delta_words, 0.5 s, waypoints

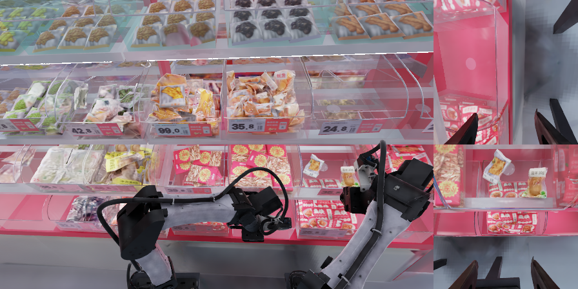R 354 587 395, 4 77 63, 100 0 -6, 55. L 90 747 402, 25 92 29, -7 32 -94, 60. Camera 750, -4 67 74, 100 6 0

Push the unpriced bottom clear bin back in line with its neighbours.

R tipaway 0 close 1 L left 9 down 11 near 5 ccw 1 tipleft 2 open 1
